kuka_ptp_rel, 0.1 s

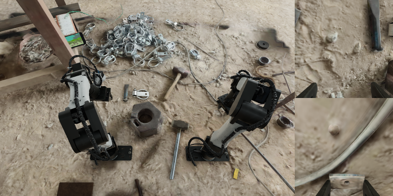R joints -28 95 52 -48 1 37, 227 -355 11, -2 0 -100, -91 -41 2, 44. L joints 23 77 57 -60 18 27, 251 279 105, 26 -22 -94, -12 -97 20, 75. Camera -179 47 816, 52 1 -86, 1 -100 -1

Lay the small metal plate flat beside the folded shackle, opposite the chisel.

R: PTP_REL {A1 0.53, A2 -1.21, A3 0.37, A4 -1.49, A5 -0.01, A6 0.49}
R: GRIP(0.0)
L: PTP_REL {A1 7.52, A2 2.44, A3 -0.70, A4 1.78, A5 4.81, A6 8.87}
L: GRIP(90.3)
